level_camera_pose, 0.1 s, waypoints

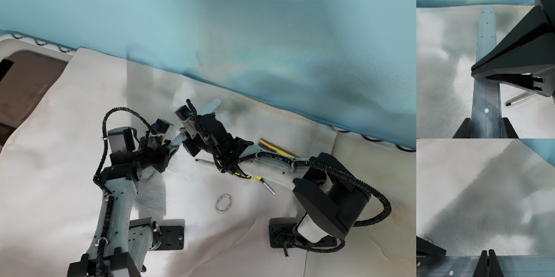R -83 748 318, -67 54 51, 64 8 76, 2. L -116 751 270, 56 62 55, 77 -15 -62, 31. Camera 867, 0 93 36, 100 1 0
R479687330433554551564508576002 L471688317556562555577485438031

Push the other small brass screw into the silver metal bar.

R481695328438563546565508576002 L471688318556562555577485438000
